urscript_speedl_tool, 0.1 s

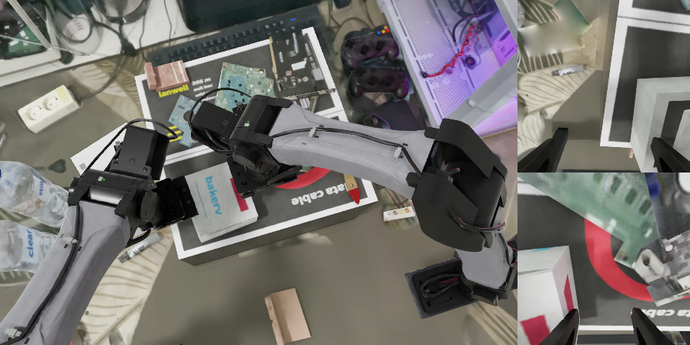R 9 780 199, 4 100 -1, 94 -3 34, 52. L -170 756 132, 0 100 10, 92 -3 38, 90. Camera 1038, 0 97 26, 100 0 0

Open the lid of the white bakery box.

speedl(in_tool([0.000, 0.000, 0.000, 0.00, 0.00, 0.00]), a=5) # right
rq_move(109) # right
speedl(in_tool([0.000, 0.000, 0.000, 0.01, 0.00, 0.03]), a=5) # left
rq_move(2) # left
